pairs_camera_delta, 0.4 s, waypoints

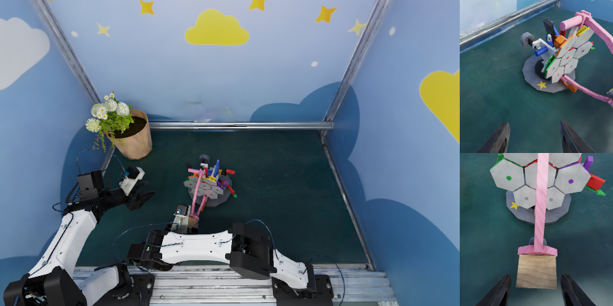R -145 256 769, 18 -19 97, 98 15 -15, 49. L -299 129 799, 65 -16 74, 67 57 -47, 54. Camera 889, 0 -63 -77

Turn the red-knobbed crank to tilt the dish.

R: position x=+44 y=+0 z=-48 rotation rx=-15.2 ry=-3.5 rz=-7.1 grip=+1 | L: position x=+0 y=+0 z=+0 grip=-1
